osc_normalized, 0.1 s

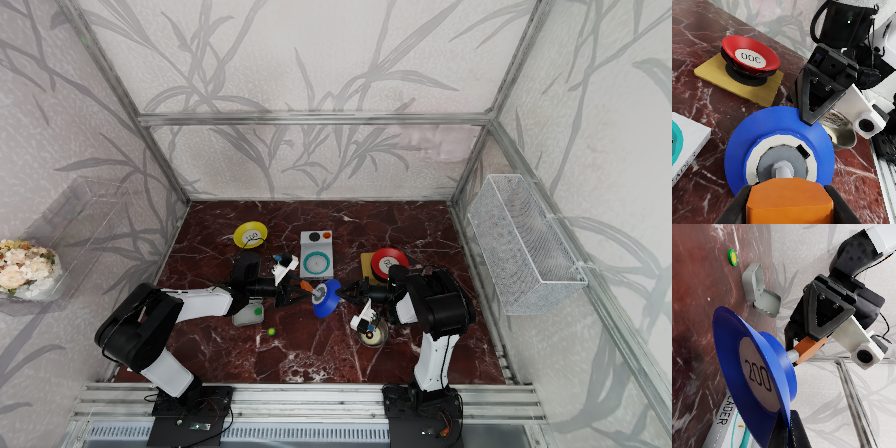R 273 -87 102, 9 99 -8, 4 8 100, 3. L 276 17 114, 9 -94 -32, -87 -23 43, 45. Camera -107 -85 905, 63 1 -78, 1 -100 -1

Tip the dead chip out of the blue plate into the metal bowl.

[0.000, 0.000, 0.000, 0.000, 0.000, 0.000, 1.00, -0.002, -0.002, 0.001, 0.008, 0.079, 0.082, 1.00]
